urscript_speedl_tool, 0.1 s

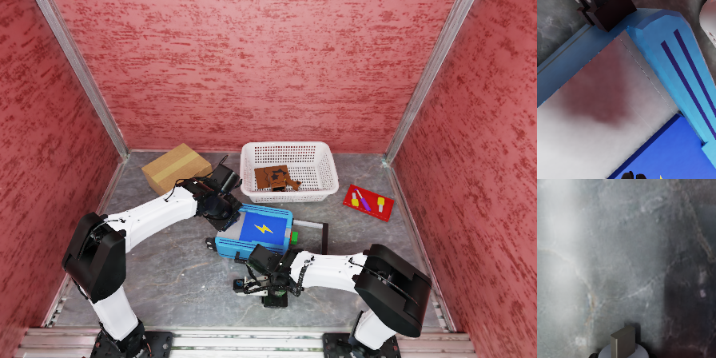R 11 864 266, -22 97 0, -2 -1 100, 23. L -94 758 473, 29 91 29, 66 -41 63, 0. Camera 882, 1 77 64, 100 -1 0

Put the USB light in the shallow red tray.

speedl(in_tool([0.019, 0.002, -0.071, -0.02, 0.02, 0.00]), a=5) # right
rq_move(205) # right
speedl(in_tool([0.000, 0.000, 0.000, 0.00, 0.00, 0.00]), a=5) # left
rq_move(255) # left
